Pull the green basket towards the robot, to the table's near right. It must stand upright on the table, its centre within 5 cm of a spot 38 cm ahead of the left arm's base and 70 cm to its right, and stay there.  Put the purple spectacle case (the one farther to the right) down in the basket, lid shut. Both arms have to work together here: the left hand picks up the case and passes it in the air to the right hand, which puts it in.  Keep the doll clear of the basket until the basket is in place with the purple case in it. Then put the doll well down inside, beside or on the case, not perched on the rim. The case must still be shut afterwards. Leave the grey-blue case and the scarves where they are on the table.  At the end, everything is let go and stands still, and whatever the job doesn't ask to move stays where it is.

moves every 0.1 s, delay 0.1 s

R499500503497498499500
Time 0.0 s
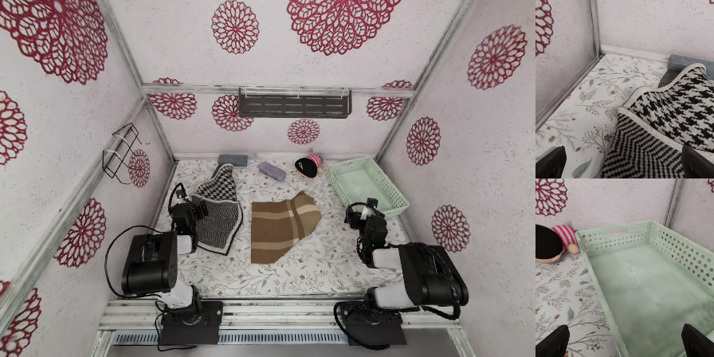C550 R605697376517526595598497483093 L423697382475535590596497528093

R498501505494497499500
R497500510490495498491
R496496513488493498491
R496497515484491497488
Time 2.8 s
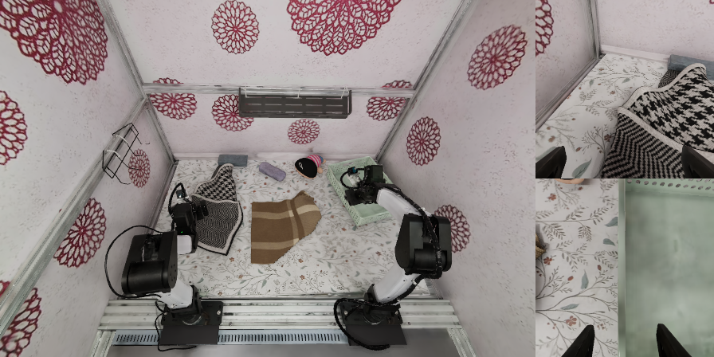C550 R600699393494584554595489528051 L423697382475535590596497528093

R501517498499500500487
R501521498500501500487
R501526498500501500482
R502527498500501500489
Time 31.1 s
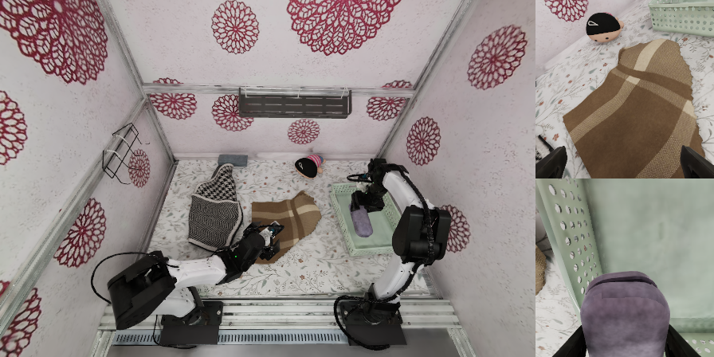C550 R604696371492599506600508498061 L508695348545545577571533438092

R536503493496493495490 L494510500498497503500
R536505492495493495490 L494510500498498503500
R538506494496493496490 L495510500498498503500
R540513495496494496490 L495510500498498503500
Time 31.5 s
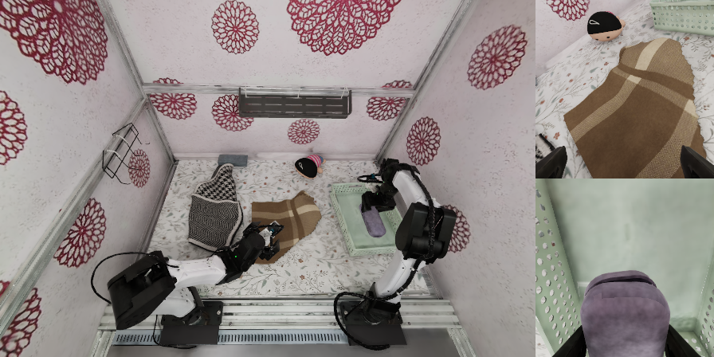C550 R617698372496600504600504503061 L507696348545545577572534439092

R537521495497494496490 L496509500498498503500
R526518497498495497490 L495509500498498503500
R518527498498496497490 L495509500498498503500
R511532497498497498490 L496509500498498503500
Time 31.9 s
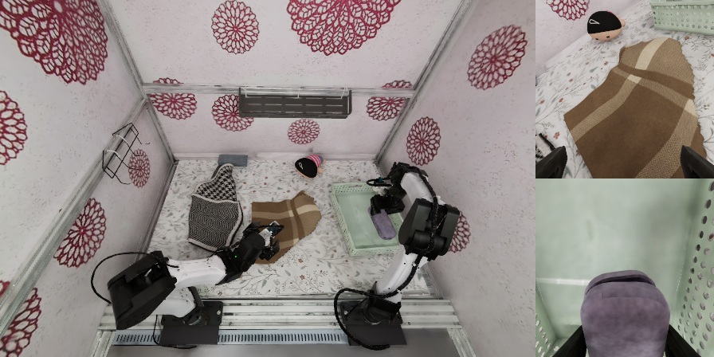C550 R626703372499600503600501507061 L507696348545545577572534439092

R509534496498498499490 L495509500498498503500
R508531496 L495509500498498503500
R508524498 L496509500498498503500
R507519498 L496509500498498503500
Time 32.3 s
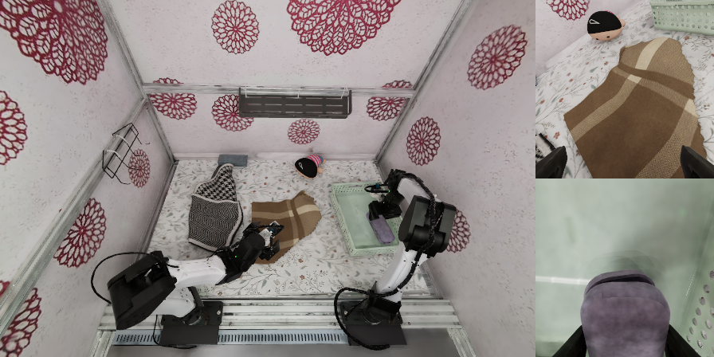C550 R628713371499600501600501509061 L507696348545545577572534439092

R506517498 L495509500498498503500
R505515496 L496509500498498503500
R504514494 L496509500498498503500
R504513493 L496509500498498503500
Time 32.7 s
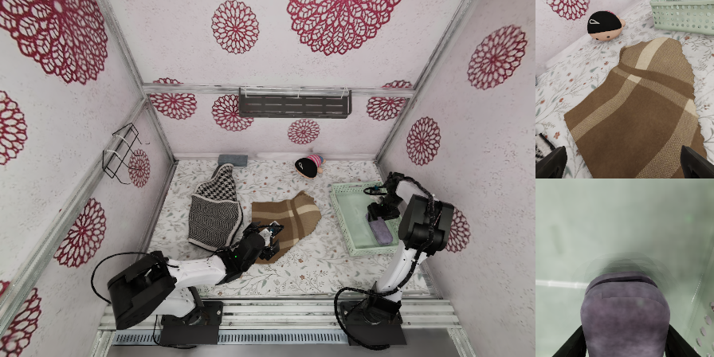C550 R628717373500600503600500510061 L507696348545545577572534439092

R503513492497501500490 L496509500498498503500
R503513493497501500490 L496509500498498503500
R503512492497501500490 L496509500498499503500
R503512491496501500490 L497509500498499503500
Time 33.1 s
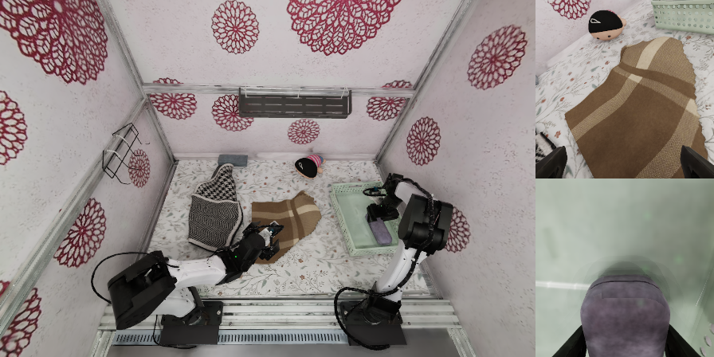C550 R628719373500600504600500510061 L507696348543546578572534440092

R502512491496501500490 L497507500498500502500
R502512491496501500490 L498505500
R502512491496501500490 L498504500
R503512491496501500490 L499504499
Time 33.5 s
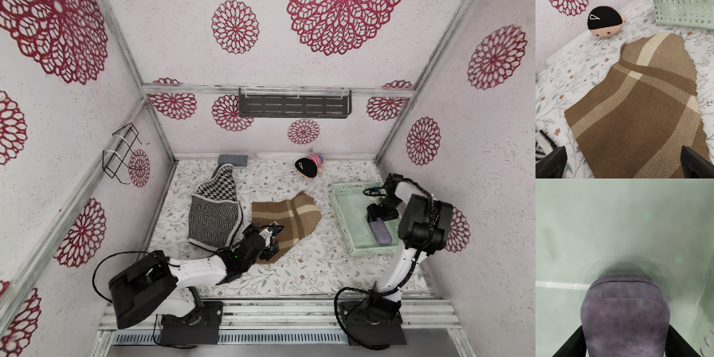C550 R629719373500600504600500510061 L507697348543547577572534440092

R503512491496501500490 L499504499
R502512491496501500490 L499503499
R502512491496501500490 L499503500
R502512491496501500490 L499503500
R502512490496501500490 L499503500
R502512491496501500490 L500503499
R502512491496501500490 L500503499
R502512491496501500490 L500503499
R502512491496501500490 L499503500
R503512491496501500490 L499503500
R502512491496501500490 L499503500
R502512491496501500490 L499503500
R502512491496501500490 L499503500
R502512491496501500490 L500503499
R502512491496501500490 L500503499
R502512491496501500490 L500503499
R503512491496501500490 L500503499
R502512491496501500490 L500503499
R502511491496501500490 L500503499
R502512491496501500490 L499503500
R502512491496501500517 L499502500
R502512491496501500517 L500502499
R502511491496501500515 L500502499
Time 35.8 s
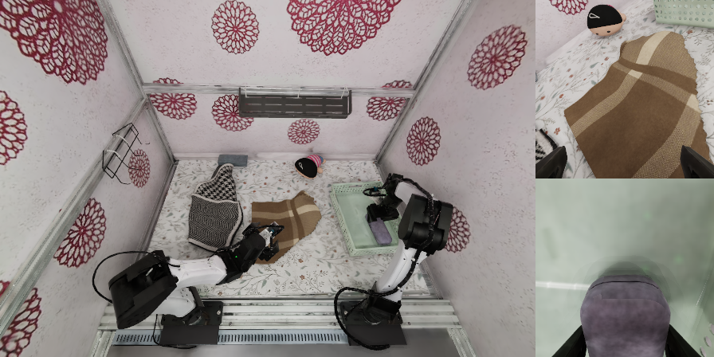C550 R629720373500600504600500510069 L506697348543547577572534439092

R502508490496501501500 L500502499
R502503492
R502501494
R501491494
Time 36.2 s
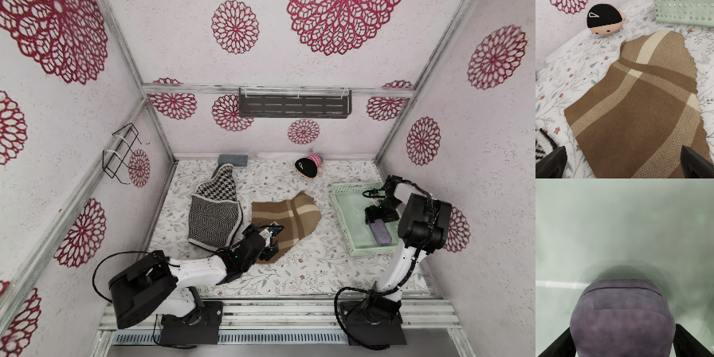C550 R629722372500600502600500509077 L506698348543547577572534439092

R500482495
R497466497500498500500
R495452502503496499500
R488440508506493497500
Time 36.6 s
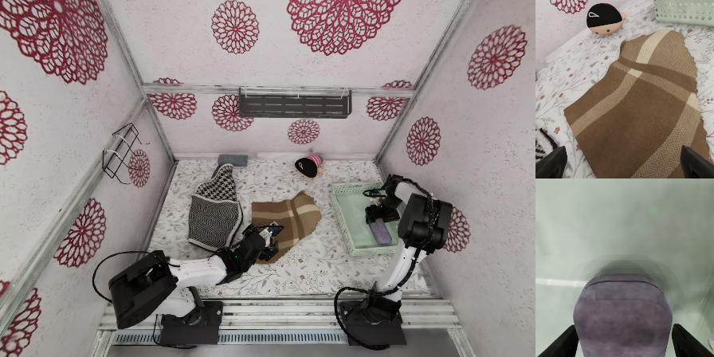C550 R629719372500600501600500510077 L506698348543547577572534439092

R481433512508490496500
R472440518510488496500
R468452519509487496500
R473466515507489497500
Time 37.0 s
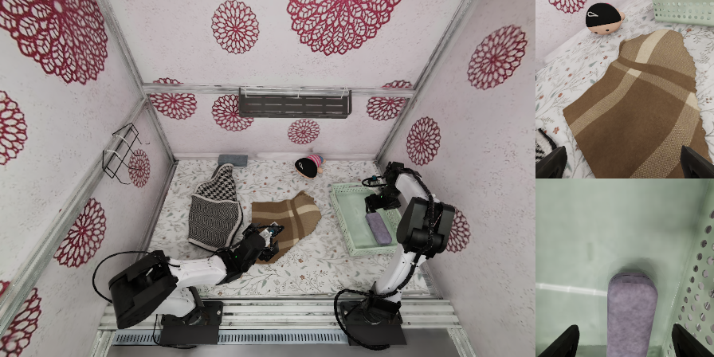C550 R622703380503599512598494521077 L506698348543548577571534439092

R473474517507490497500
R472476522509490497500
R471477526510490496500
R468479531512490496500
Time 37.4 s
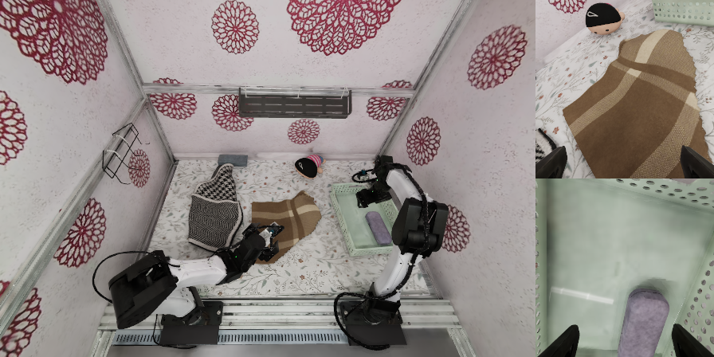C550 R614700384503599516595492530077 L506698348543548577571534439092

R469482534513490496500
R470485535512490496500
R470487536512491496516
R469490538512491496516
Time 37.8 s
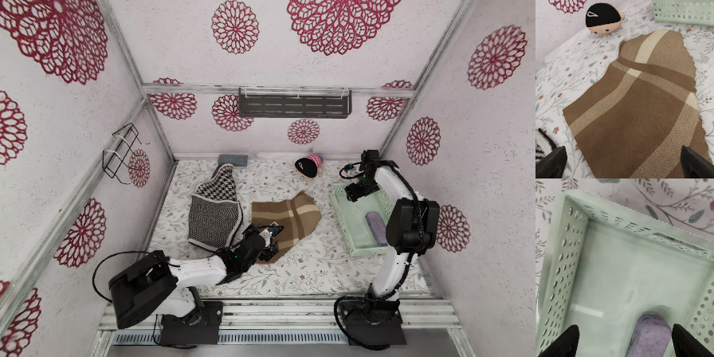C550 R603697393504596526590485540080 L506698348543548577571534439092

R469491537511490496509
R468490537512490496500
R469489538512490496500
R469488537512490496500
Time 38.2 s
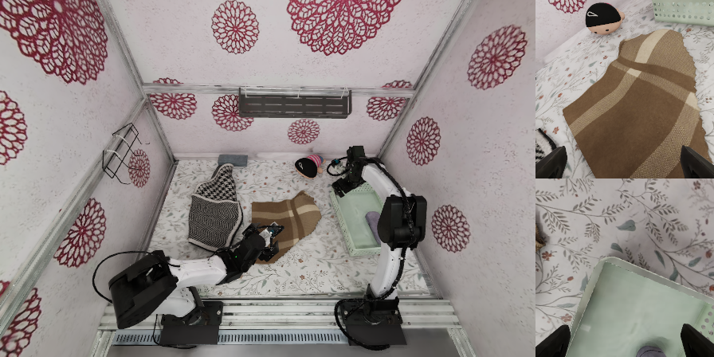C550 R591697404503593536584478550092 L506698348543548577571534439092

R468488539513490496500
R467489539513490496500
R468490538513490496500
R467491538513490496500
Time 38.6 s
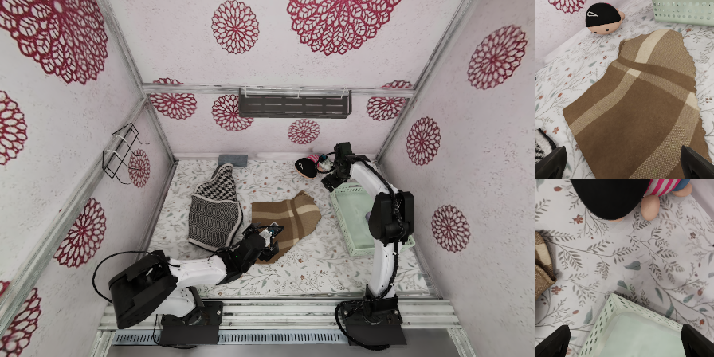C550 R582697413502590544578471556092 L506698348543548577571534439092

R467493538513490496500
R468493537513490496500
R479492528510493498500
R482492525509494498500
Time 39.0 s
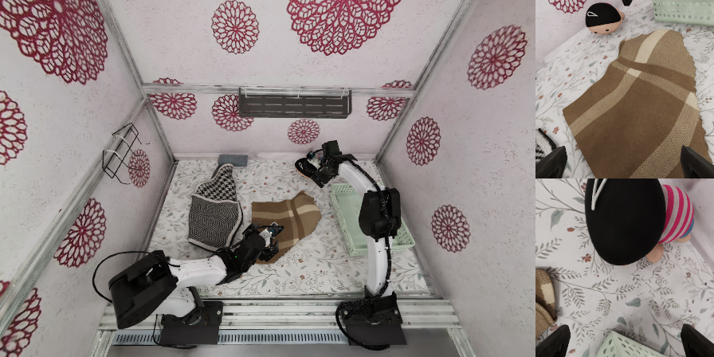C550 R571699424499585552569463562092 L506698348543548577571534439092

R483491524509495498500
R482492525510495498500
R483494522509495498500
R485494516507496499500
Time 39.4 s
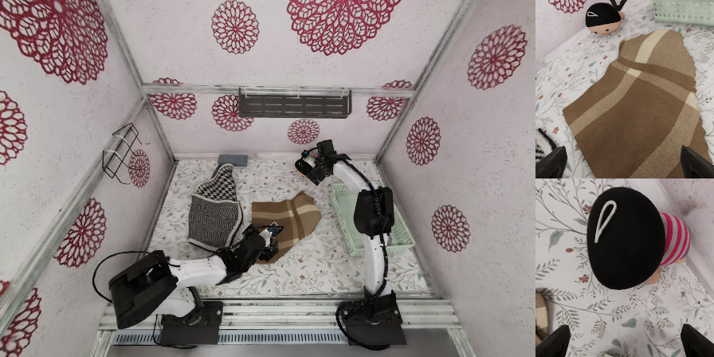C550 R567699428498583556566459563092 L506698348543548577571534439092

R488491516507497499500
R490490515507497500500
R490490515507498500500
R490492514506498500500
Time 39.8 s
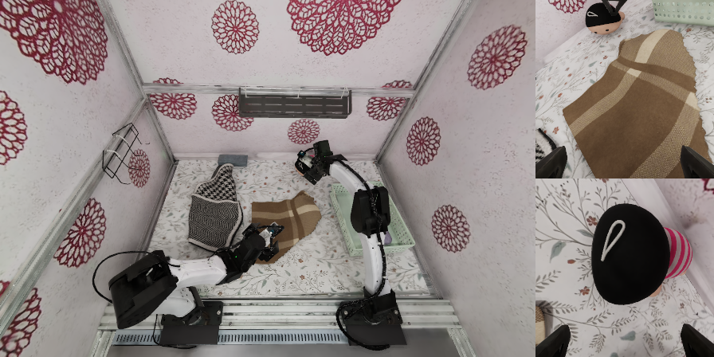C550 R564700431497581558563456564092 L506698348543548577571534439092

R489493514506498500500
R489493513506497500500
R491492511505498500500
R493491510505499500500
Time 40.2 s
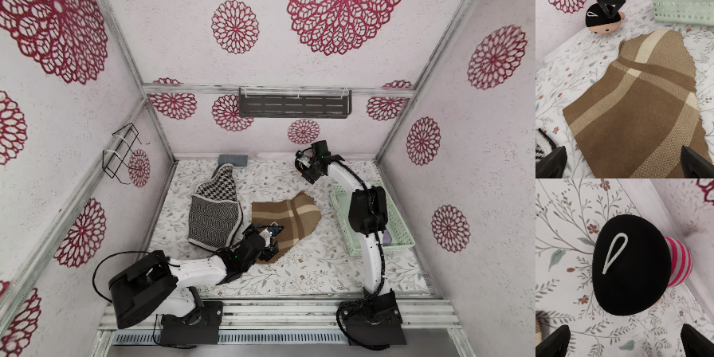C550 R562701433496580560561454565092 L506698348543548577571534439092

R494489509505499500500
R496490507504500500500
R496490507504500501500
R496490507504500501500
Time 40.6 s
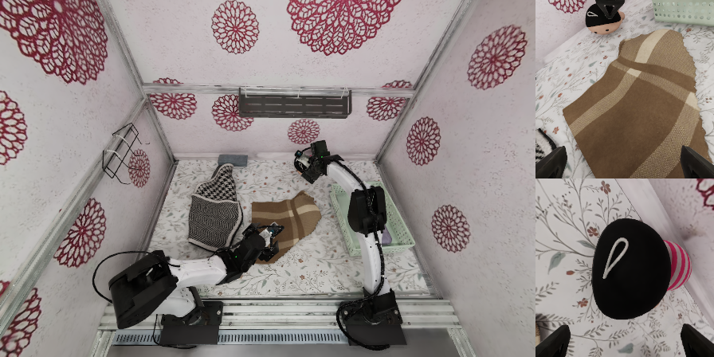C550 R562701434496580560560454565092 L506698348543548577571534439092

R496491507504500501500
R496491506504500501500
R496491506504500501500
R496491506504500501500
R496492506503500501500
R496492506503500501500
R496492506503500501500
R496492505503500501500
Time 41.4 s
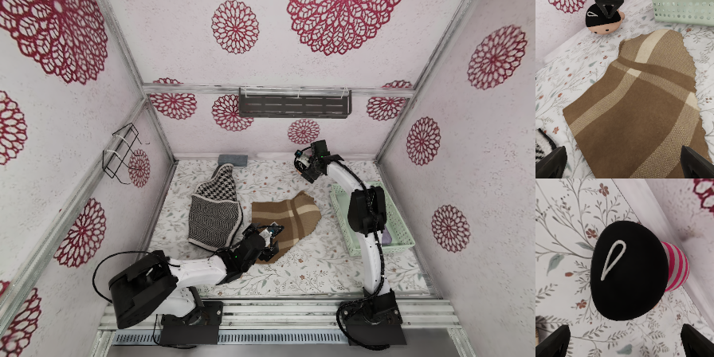C550 R562700434496579561560453565092 L506698348543548577571534439092

R496493505
R497493504
R497494504
R497494504
R497494504
R497494504
R497494504
R497495504
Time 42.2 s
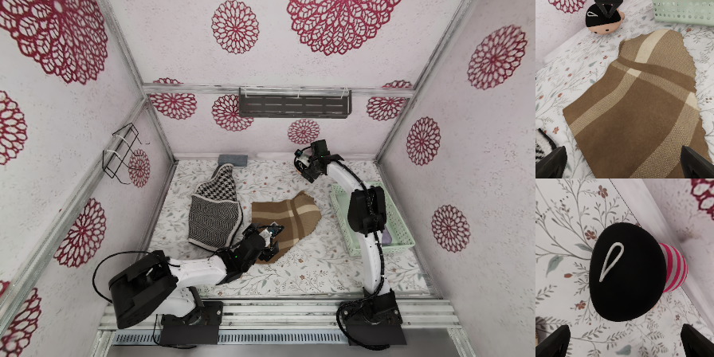C550 R561700434496579562560453564092 L506698348543548577571534439092

R497496503
R498498501
R499500500
hold
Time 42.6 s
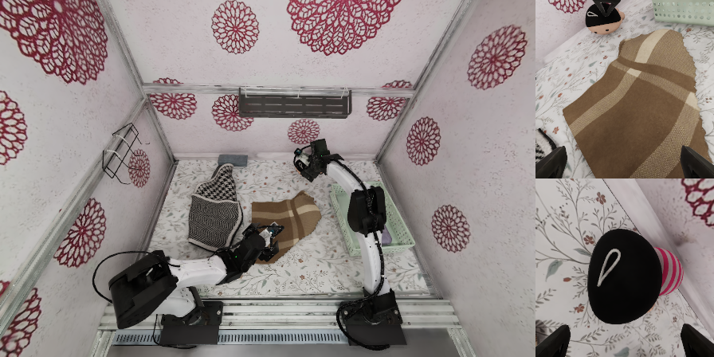C550 R561698435495578563560452564092 L506698348543548577571534439092

hold
R500504503
R500508506500500501500
R500515511500499503500
R501519515500499504500
R500520516500498504500
R501519518500499504500
